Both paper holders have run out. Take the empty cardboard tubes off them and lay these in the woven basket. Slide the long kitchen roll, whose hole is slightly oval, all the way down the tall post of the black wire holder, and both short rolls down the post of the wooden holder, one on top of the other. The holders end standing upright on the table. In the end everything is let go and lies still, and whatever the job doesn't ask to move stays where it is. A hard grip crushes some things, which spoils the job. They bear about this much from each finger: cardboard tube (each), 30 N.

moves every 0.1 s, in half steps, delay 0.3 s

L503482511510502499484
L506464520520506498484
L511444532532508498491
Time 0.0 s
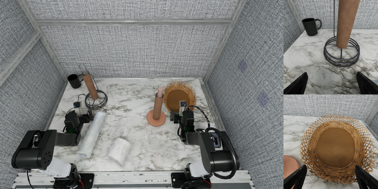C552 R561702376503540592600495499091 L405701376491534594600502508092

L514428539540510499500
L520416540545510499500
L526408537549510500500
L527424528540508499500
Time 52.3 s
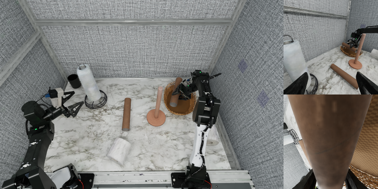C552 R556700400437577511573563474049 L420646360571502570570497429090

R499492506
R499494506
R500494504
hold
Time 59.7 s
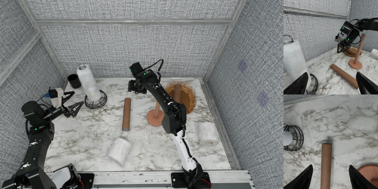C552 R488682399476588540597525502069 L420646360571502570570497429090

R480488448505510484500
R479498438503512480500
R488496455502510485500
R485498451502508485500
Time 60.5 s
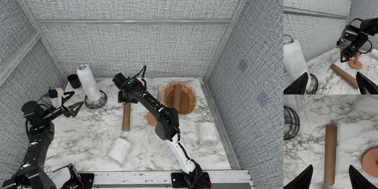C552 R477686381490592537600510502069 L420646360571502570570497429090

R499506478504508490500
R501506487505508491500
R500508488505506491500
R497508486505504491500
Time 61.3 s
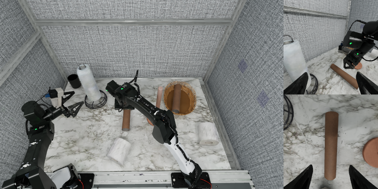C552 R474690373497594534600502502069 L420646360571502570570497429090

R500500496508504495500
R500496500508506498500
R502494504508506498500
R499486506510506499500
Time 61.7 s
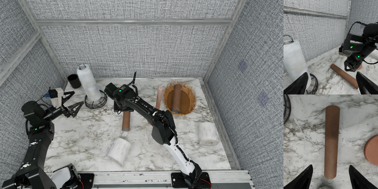C552 R473692371499594533600500502069 L420646360571502570570497429090

R499484506510506499500
R499484506510504499500
R497486505509504501500
R497486505506502501500
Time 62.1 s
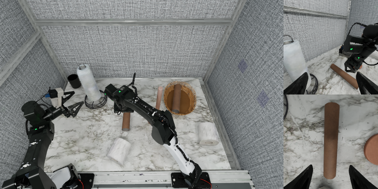C552 R474693370501595532600499502069 L420646360571502570570497429090

R498488503
R498488503
R499492502
R499492502
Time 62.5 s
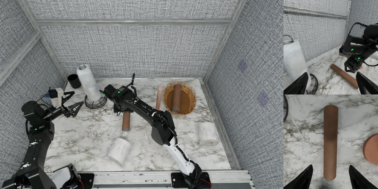C552 R473692370502594535600498500069 L420646360571502570570497429090

hold
hold
hold
R499520502494500501507
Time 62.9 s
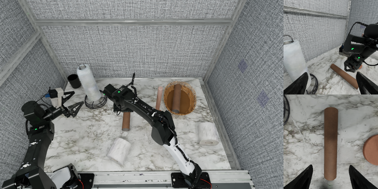C552 R473692371502593536600498500069 L420646360571502570570497429090

R495544504489500503507
R496574507482500503500
R497602505476498501500
R502606504476498497500
R502612501475498494500
R498602499477498495500
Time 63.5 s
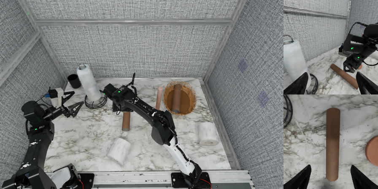C552 R472693372499594535600501500075 L420646360571502570570498429090

R498588499479496496500
R500580500480496497500
R502570501482498498500
R499560502486498501500
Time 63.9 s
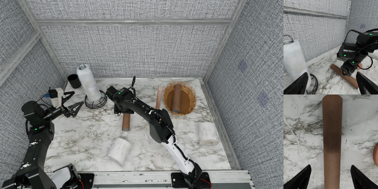C552 R473705373501596527600499499075 L420646360571502570570498429090

R498550499487498502500
R499548497488496500500
R502550497487496499500
R505556496486498496500
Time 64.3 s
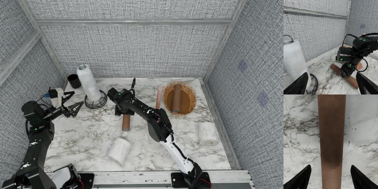C552 R473710374501597523600499498075 L420646360571502570570498429090

R505560496484498495500
R505560496486498496500
R506550494486498496500
R508542491488498497500
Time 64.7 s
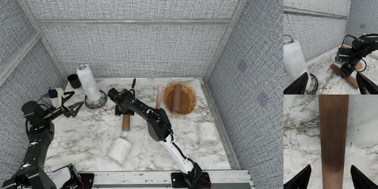C552 R472712374500598522600500499075 L420646360571502570570498429090

R507538493488498497500
R508538491488498497500
R508538491488498497500
R508538491489498495500
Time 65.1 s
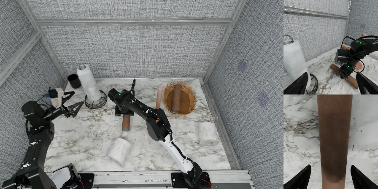C552 R472714375500598521600500498075 L420646360571502570570498429090

R508536491490498496500
R505526491492498498500
R504512493
R501504498
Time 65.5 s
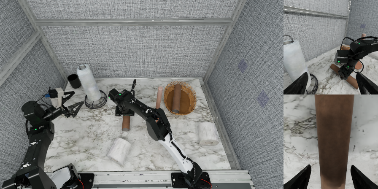C552 R473718375501598518600500499075 L420646360571502570570498429090

R501504498
hold
R501502498501500498495
R503502499501500498495
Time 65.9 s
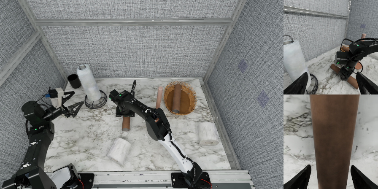C552 R473719374500599516600500500075 L420646360571502570570498429090

R501502498501500498493
R499496502500500500493
R498494503502500501493
R498494503502500501493
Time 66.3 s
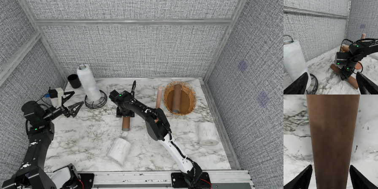C552 R473719373501599515600499500070 L420646360571502570570498429090

R497494505502500501493
R498494503502500501493
R498494503502500501493
R499498502502500501493
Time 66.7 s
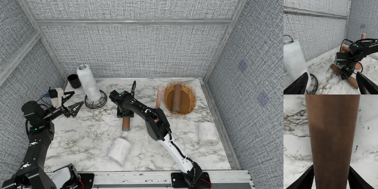C552 R473720373501599515600499500058 L420646360571502570570498429090

R499498502500500500493
R500498500501500498493
R500498500501500498493
R503500499501500498495
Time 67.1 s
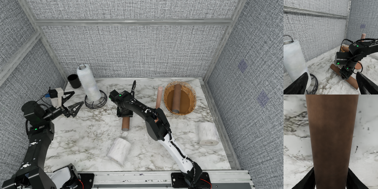C552 R473719374501599516600499500049 L420646360571502570570498429090

R503500499501500498507
R504474500507500497500
R507446500512500496500
R514414511517500499500
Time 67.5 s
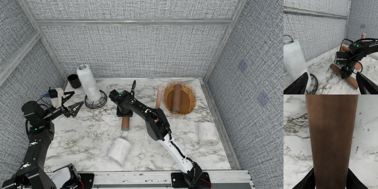C552 R473719374500599516600500500049 L420646360571502570570498429090

R517384522520500503500
R525352551529500511500
R518368547525500513500
R538370561529502513500
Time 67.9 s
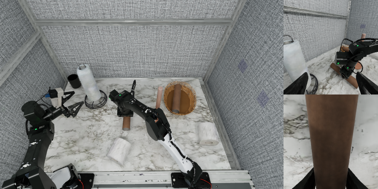C552 R475717375504598519600496499049 L420646360571502570570498429090

R548374574531502514500
R554368585533500518500
R560360598537498523500
R538380572532498520500
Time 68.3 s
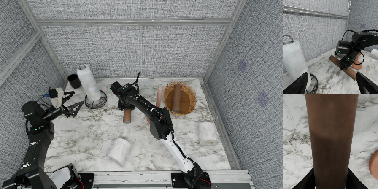C552 R478702383499596529600501499049 L420646360571502570570498429090

R536378571533496523500
R535394561529494522500
R539400559526492523500
R550402559525494525500
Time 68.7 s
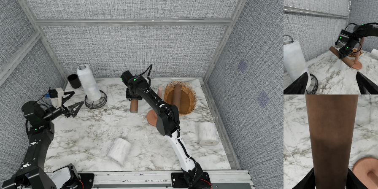C552 R489691395496592539600506496049 L420646360571502570570498429090

R535416543521494520500
R535430535517494518500
R540436534513494517500
R551438536513492517500
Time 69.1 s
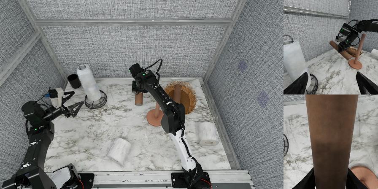C552 R499683406490588547599513497049 L420646360571502570570498429090

R540436530513494517500
R550438526512496515500
R549438523511494516500
R558438524511494516500
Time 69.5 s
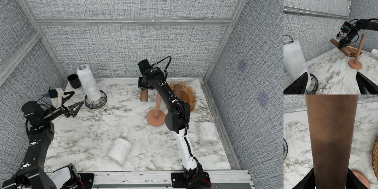C552 R508682411488587547599516497049 L420646360571502570570498429090

R543438517512494515500
R554444512510496513500
R555448506506494513500
R564454502503494514500
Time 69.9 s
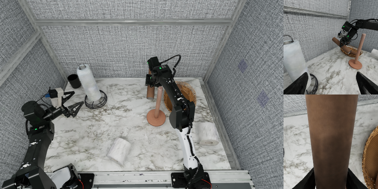C552 R519681415486587547598518495049 L420646360571502570570498429090

R548454502504494512500
R553462495503496511500
R551470489501494510500
R561480486496494510500
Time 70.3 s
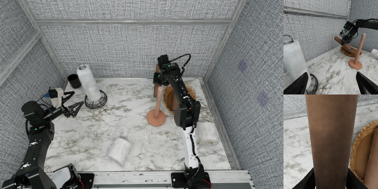C552 R531681416485588545598521493049 L420646360571502570570498429090

R547476484498494508500
R552478480496496507500
R551484475494496506500
R557492472490496505500
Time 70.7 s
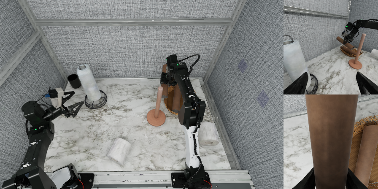C552 R542683416484590540597521491049 L420646360571502570570498429090

R542490477492496505500
R549498474491498504500
R550510472489498503500
R557520469485498502500
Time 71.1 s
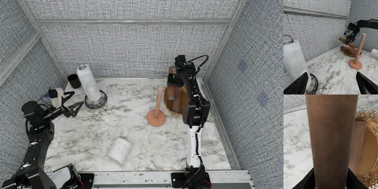C552 R552684413485593535597520488049 L420646360571502570570498429090

R543518472486498503500
R545520473488498504500
R538528476488498504500
R538534476486498503500
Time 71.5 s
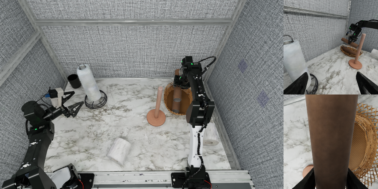C552 R563686409488595529597517485049 L420646360571502570570498429090

R537528478488498504500
R523520486492498505500
R516524486492498505500
R508526486493498507500
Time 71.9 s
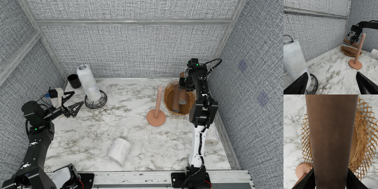C552 R569689406489596525597516483049 L420646360571502570570498429090

R509524489493500507500
R511518493496500507500
R509512496499500506500
R505516496499500506500
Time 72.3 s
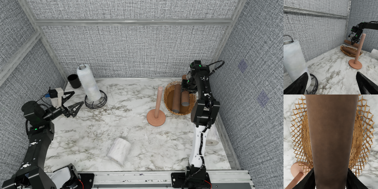C552 R573693404489597520597515482049 L420646360571502570570498429090

R505518496499500506500
R504514498500500507500
R503504502503500507500
R500498504504500505500
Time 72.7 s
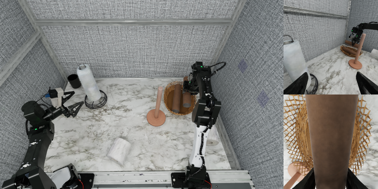C552 R575695403489598518597515481049 L420646360571502570570498429090

R494494506506498506500
R492494505504498505500
R492494505503498507500
R492494502503498507500
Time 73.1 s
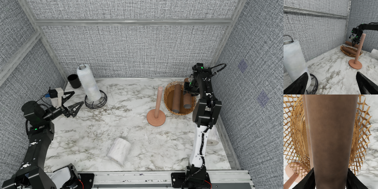C552 R577697402489598517597514480049 L420646360571502570570498429090

R492494502503498507500
R493494503
R496494502
R499496502
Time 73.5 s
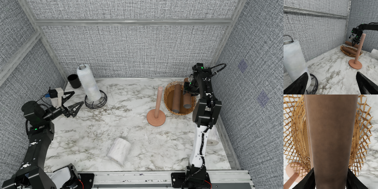C552 R576697402487598517597516481049 L420646360571502570570498429090

R502496501
R502496501
hold
hold
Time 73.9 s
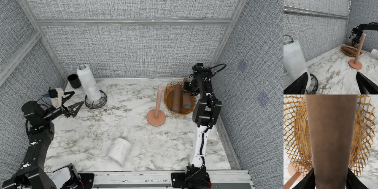C552 R576697402486597518597518481049 L420646360571502570570498429090

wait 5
R502510504503500499500
R505524508506500499500
R504540505
R505538503
R506524506508500498500
R506504509511500497500
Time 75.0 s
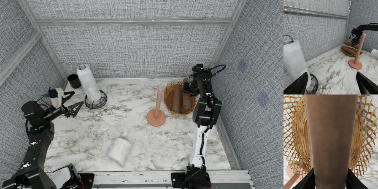C552 R576700403486597517597518481049 L420646360571502570570498429090

R506498506508500498500
R505496503507500497500
R504500498
R504506493
